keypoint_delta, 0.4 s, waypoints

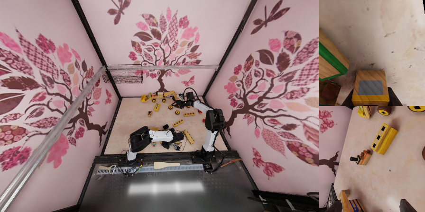R 157 708 601, -84 50 22, 54 78 32, 68. L 56 844 262, -19 97 14, -47 4 -88, 31. Camera 871, 0 77 64, 100 0 0

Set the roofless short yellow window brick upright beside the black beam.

R492501500495497494505506504 L495502498480498476501501517
